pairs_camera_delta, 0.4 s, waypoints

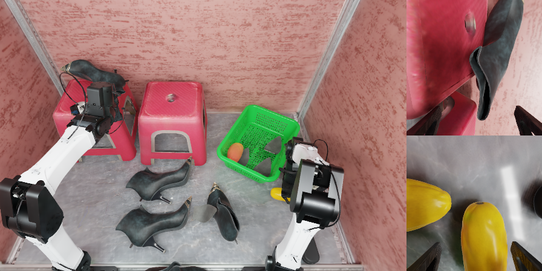R 339 224 928, 14 73 67, -29 67 -68, 80. L -334 -134 856, -23 -46 86, -7 -87 -49, 89. Camera 891, 1 -63 -78

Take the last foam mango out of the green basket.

R: position x=-4 y=-13 z=-39 rotation rx=-3.2 ry=-1.0 rz=+1.5 grip=+1 | L: position x=+0 y=+0 z=+0 rotation rx=+0.0 ry=-0.1 rz=-0.1 grip=-1
